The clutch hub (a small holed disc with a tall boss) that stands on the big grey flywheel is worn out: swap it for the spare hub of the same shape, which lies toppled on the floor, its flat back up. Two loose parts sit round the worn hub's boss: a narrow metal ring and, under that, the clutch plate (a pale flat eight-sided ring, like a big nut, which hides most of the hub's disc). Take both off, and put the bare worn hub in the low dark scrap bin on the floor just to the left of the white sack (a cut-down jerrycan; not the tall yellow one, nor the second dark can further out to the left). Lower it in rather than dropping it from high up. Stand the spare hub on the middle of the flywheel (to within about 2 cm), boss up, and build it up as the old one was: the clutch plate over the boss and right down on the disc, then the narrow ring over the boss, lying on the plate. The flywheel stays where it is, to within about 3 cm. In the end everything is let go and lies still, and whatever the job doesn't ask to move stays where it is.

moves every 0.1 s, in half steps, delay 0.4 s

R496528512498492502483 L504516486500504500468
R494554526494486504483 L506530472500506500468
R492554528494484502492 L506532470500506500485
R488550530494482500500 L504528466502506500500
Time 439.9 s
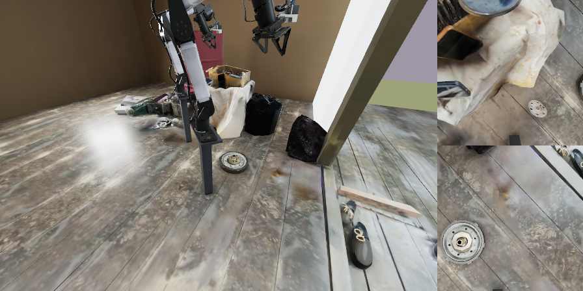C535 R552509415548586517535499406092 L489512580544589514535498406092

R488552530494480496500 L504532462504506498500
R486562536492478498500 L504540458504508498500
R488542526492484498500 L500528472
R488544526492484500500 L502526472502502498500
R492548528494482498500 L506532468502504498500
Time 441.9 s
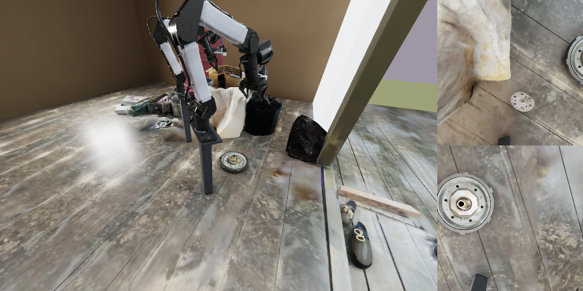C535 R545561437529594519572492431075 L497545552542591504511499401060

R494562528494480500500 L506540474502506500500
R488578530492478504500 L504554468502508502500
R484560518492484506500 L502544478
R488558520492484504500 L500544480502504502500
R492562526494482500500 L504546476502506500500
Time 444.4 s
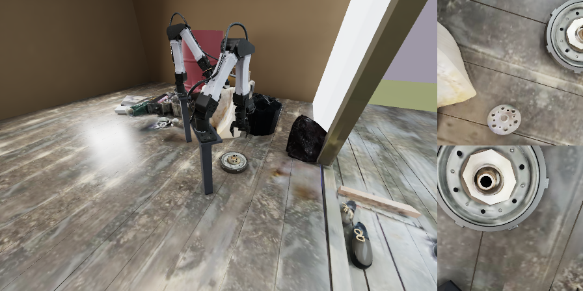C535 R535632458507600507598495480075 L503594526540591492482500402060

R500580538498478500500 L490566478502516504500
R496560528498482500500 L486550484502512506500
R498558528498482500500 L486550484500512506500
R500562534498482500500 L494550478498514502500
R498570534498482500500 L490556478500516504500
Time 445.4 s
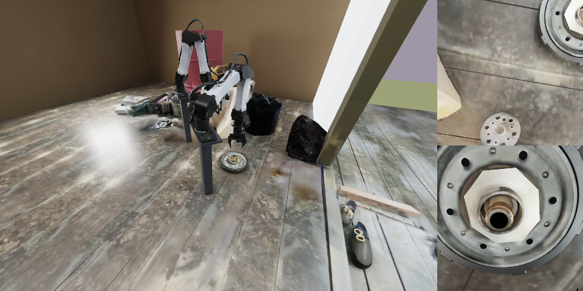C535 R532658465502600502600499499075 L501615521536593490470501404060

R496528510498490500500 L502514484498508500500
R496524512498492500500 L508510482496508498500
R494524510498492500500 L512508480496508496500
R494522510498492502500 L510510482496508498500
R494522510498492502500 L510510480496508498500
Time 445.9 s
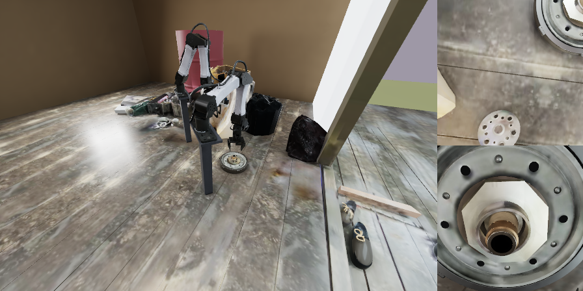C535 R532665467501600501600499504075 L500620520534594490467501405060

R496516510500494500500 L512504482496506498500
R498512508 L514500482496506496500
R498508506 L514496484496506496500
R498508506 L514498484496506496500
R496508506 L512498484496506498500
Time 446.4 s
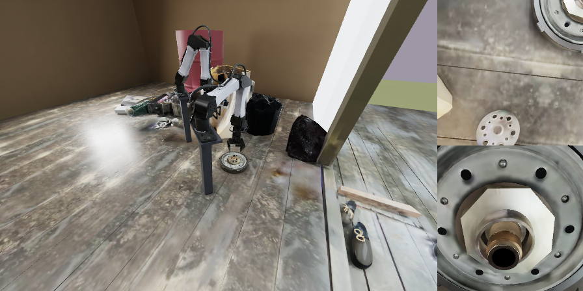C535 R531667468500600500600500506075 L499623520533594489466501406060

R498508506 L512498484496504498500
R498506506 L510498486
R500504506 L504500492
R502500504
hold
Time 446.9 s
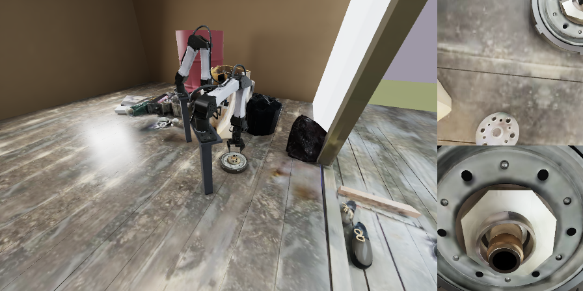C535 R531668468500600499600500507075 L501622518534593488465500406060

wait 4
R498524500
R496542500
R494552496
R494534498
R500526504
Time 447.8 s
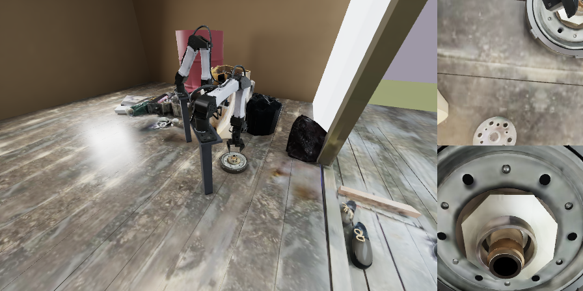C535 R531669469501600500600499508075 L501622517534593487464500407060

R506522512
R506522510
R502520504
R502518504
R504518506
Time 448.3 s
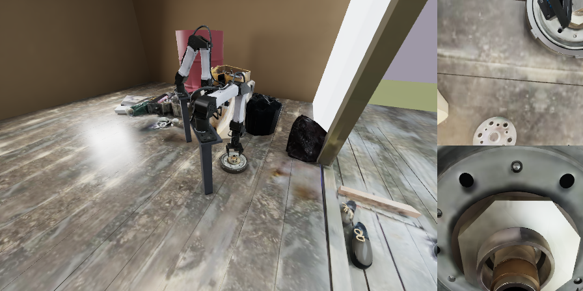C535 R530678468500600499600500509075 L501622517534593487464500407060

R504518506
R502518506
R502512504
R502504506
R504500506
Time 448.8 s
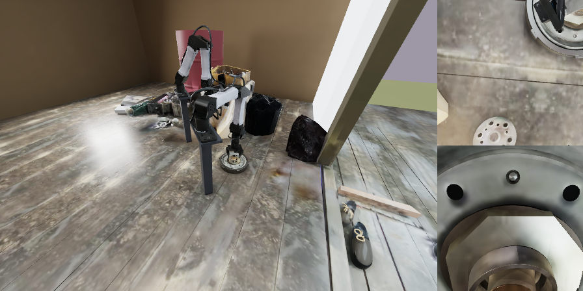C535 R530682468500600499600500508075 L501622517534593487464500407060

R504500508
R504500506
R504500506
R502500504
hold
hold
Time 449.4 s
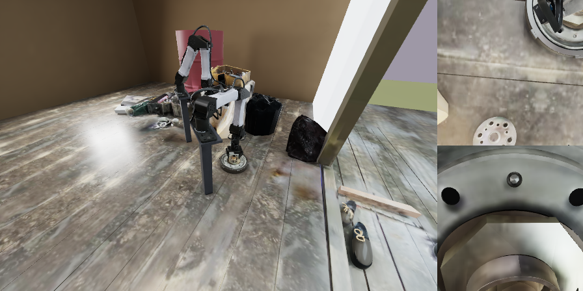C535 R530683468500600499600500508075 L501622517534593487464500407060

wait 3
R500500500500500500460
R500500500500500500460
R500500500500500500460
R500500500500500500460
R500500500500500500460
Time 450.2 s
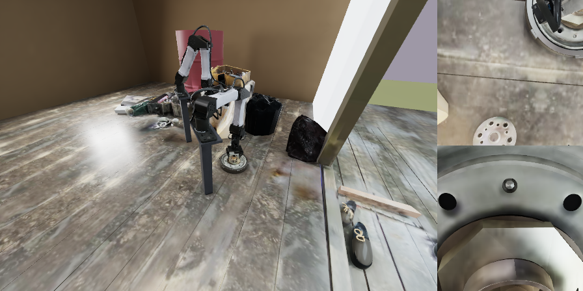C535 R530683468501600499600499509055 L501622517534593487464500407060

R508486512
R516472524
R518450524
R516428524
R520406526
R522398530506500496490
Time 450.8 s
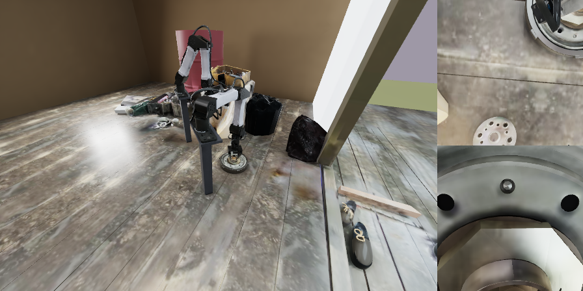C535 R530683468500600498600500509055 L501622517534593487464500407060

R514394526
R502392516
R500418512
R476456512
R450486507
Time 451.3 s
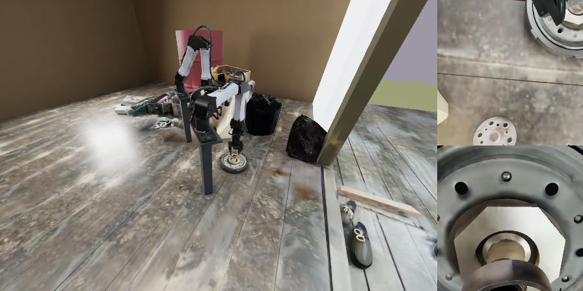C535 R531671470500600498600500509055 L501622517534593487464500407060

R424500499
R444498501
R446502495500506502490
R440510491500508502490
R422520485498506502490
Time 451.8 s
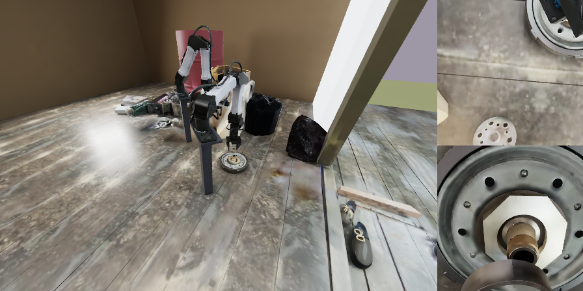C535 R523664471501600499599499511055 L501622517534593487464500407060

R434518479496506504490
R434520473494506504490
R432520477496508504490
R420524479496506502490
R436518477494506502490
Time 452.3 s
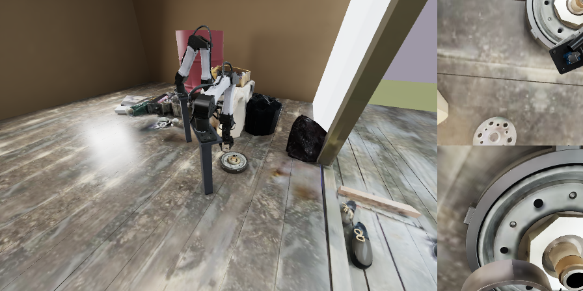C535 R510667472501600501599498511055 L501622517534593487464500407060

R438518475494508502490
R436520481498508502490
R424526479498508502490
R442518477496506502490
R456532482496508502490
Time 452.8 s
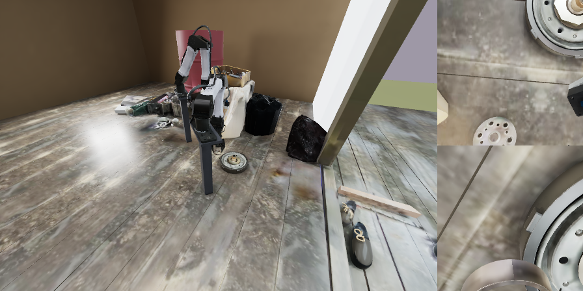C535 R497671471501600500599499511055 L501622517534593487464500407060

R464546492498508502490
R464554494500508502490
R466544492
R482536496
R492532504
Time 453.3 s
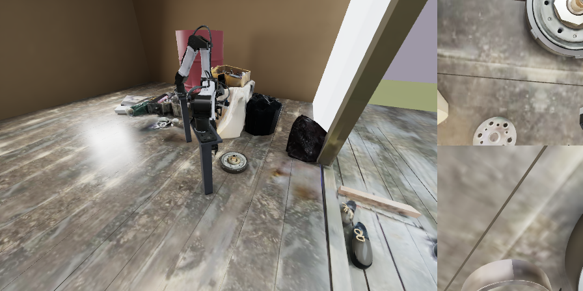C535 R486678469501600500599499511055 L501622517534593487464500407060

R498528504
R498524500
R498520498
R498516498
R498516500
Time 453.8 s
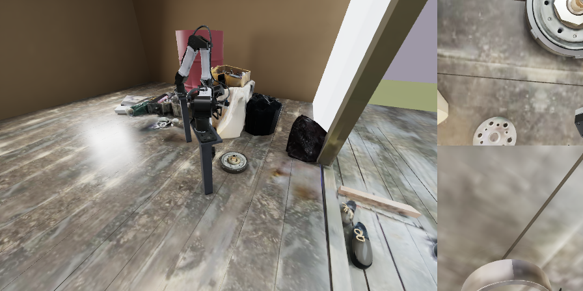C535 R482687468501600500600499509055 L501622517534593487464500407060

R498514500
R498514498
R498508494
R498504494
R498500494
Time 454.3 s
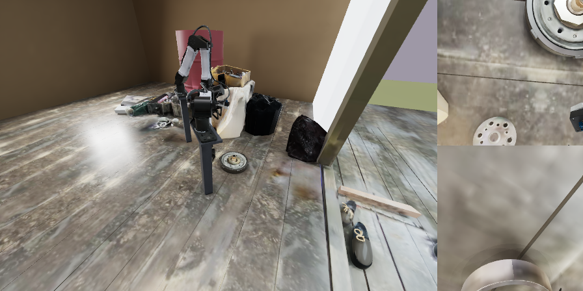C535 R482692469501600501600499508055 L501622517534593487464500407060

R498500496
R498498496
R498498496
R498498496
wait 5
R498498498498500500537
R500498498498500500537
R500498500500500500529
hold
